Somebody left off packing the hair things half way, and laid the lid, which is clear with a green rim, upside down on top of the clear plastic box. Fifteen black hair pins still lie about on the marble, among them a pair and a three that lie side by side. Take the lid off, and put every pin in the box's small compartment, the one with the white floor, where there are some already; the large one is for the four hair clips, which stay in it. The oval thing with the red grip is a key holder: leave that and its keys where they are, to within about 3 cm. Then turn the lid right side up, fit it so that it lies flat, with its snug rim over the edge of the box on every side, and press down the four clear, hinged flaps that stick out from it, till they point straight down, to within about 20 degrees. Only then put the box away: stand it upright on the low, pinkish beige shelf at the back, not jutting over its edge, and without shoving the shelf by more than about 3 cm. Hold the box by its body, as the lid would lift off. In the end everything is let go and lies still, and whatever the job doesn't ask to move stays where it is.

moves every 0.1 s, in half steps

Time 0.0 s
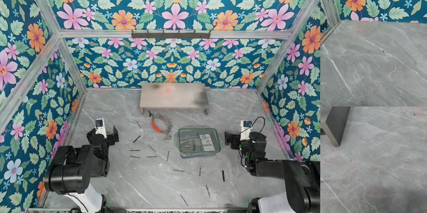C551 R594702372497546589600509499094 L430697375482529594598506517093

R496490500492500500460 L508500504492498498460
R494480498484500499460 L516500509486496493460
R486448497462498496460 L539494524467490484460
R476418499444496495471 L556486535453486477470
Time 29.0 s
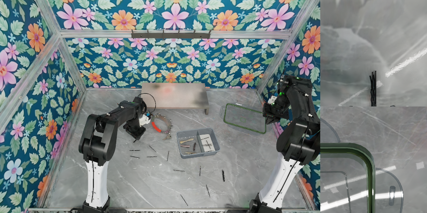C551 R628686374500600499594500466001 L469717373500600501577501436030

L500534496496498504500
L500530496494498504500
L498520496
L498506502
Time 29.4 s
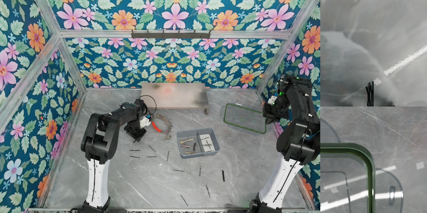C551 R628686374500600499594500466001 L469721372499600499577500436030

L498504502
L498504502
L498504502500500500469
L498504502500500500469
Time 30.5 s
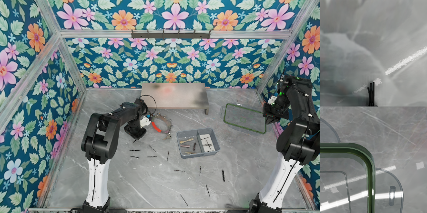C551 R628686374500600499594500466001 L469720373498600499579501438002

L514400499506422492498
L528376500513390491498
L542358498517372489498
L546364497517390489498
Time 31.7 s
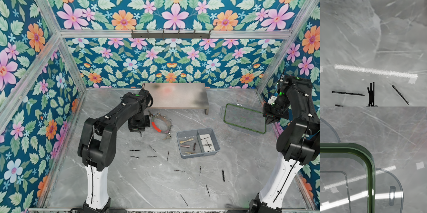C551 R628686374500600499594500466001 L476700372501600504599499513002

L504466502508500496498
L502484502
hold
L500508498
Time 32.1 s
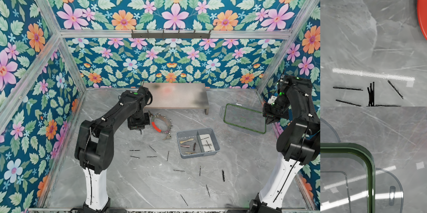C551 R628686374500600499594500466001 L476696372502600507599497514002

L500508500
L502508500
L500508500
L500508500
L500508500
L500508500
L500506500
L500506500
L500506500
L500506500
L500506500
L500506500
L500506500
L500506500
hold
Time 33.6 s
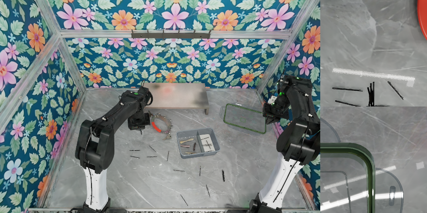C551 R628686374500600499594500466001 L476697372502600507599497513002

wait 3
L516498497
L532498494500502498498
L579494488504504492498
L615488488511504489498
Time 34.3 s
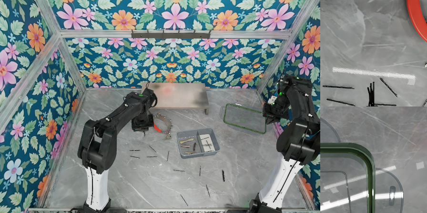C551 R628686374500600499594500466001 L483698370502600507599497510002

L655482489517504481498
L677478490521502475498
L685476494524500471498
L684474496526498467498
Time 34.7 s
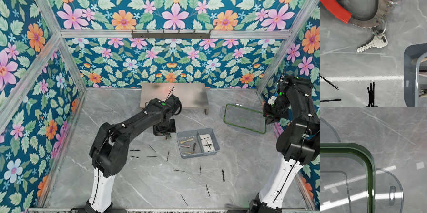C551 R628686374500600499594500466001 L511697365512598514599487502002

L686474501526498467498
L686472501526498469498
L684472504522496473498
L676474504517494479498
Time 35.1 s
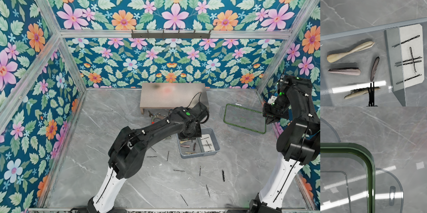C551 R628686374500600499594500466001 L542696361526594522596474496002

L642496510513492487498
L603524512508490494498
L553568517502490500498
L529596526502490502498
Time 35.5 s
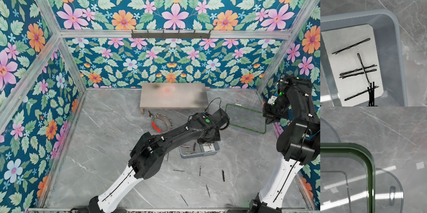C551 R628686374500600499594500466001 L560703360530592524595471495002

L515582527504492500498
L516560529506494496498
L513524527508494494498
L511500527508494492498
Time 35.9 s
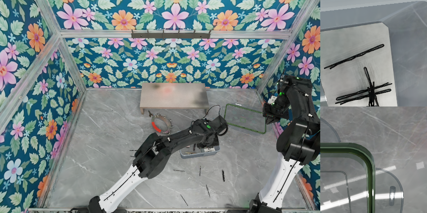C551 R628686374500600499594500466001 L561714361528593524596472497002

L507490522508496492514
L503490520506496494512
L499476516506496496509
L499458516506496496500
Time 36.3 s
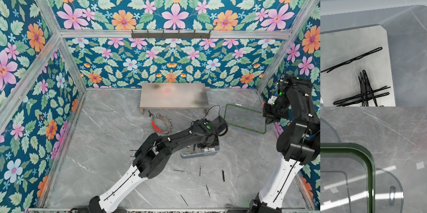C551 R628686374500600499594500466001 L562715361528593525596472497013

L491422510506496496500
L486384503506496496500
L462370500504494496500
L442358499504492494500
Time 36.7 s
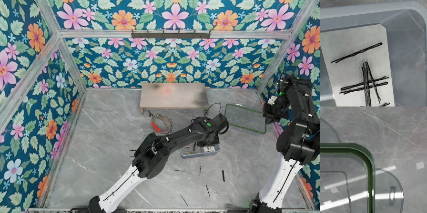C551 R628686374500600499594500466001 L559708360526593524596473498013

L400374498496478498520
L366404500490466501520
L338442499479450509511
L326464494471440512500
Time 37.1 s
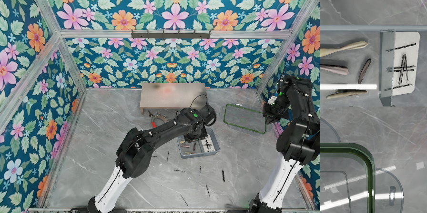C551 R628686374500600499594500466001 L539697361519596522596477517031

L324474488467434512500
L323478482465430512500
L331502476465432512500
L343526475467434512500
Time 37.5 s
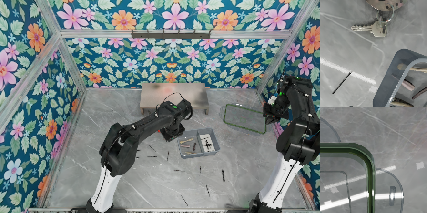C551 R628686374500600499594500466001 L511700361504599509585491552031

L367550472471448510500
L391560476478458507500
L429538486490476499500
L458514496500486494500
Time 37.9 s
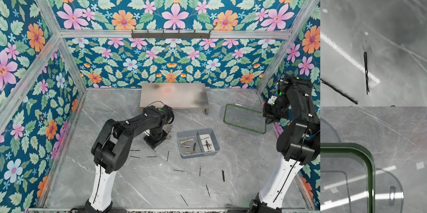C551 R628686374500600499594500466001 L493713357496600496572506569031

L486488503506494492500
L498474504508498492500
L504472502506500492500
L500474498
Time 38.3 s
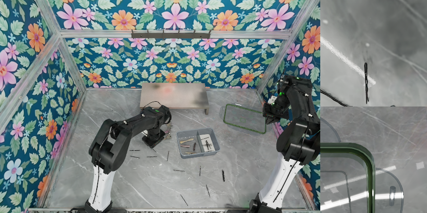C551 R628686374500600499594500466001 L492714359498600498571502570031

L498476494
L496476494
L496478494
L496486494
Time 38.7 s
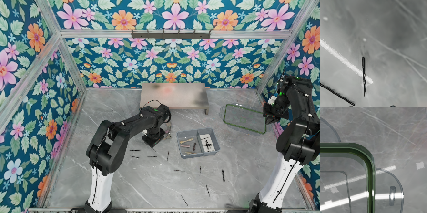C551 R628686374500600499594500466001 L493711359501600500571499570031

L496496492
L494502492
L496504496
L498502498
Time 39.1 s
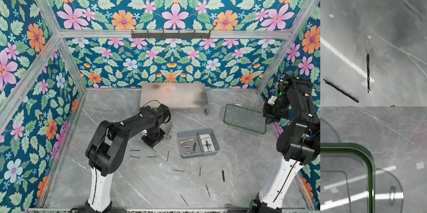C551 R628686374500600499594500466001 L492710358500600499571500570031

hold
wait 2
L498512502
L498524504
L496546504
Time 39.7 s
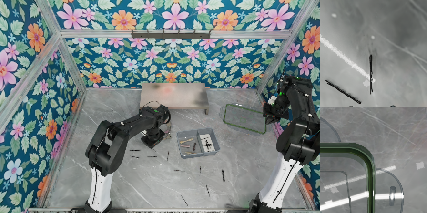C551 R628686374500600499594500466001 L492712357500600498571501570031

L496564508
L497564510
L501558512
L503542512
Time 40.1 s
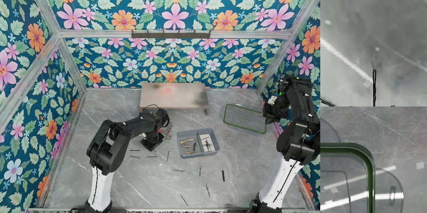C551 R628686374500600499594500466001 L491718357500600499571501570031

L503530510
L502524508
L500524504
L498520502
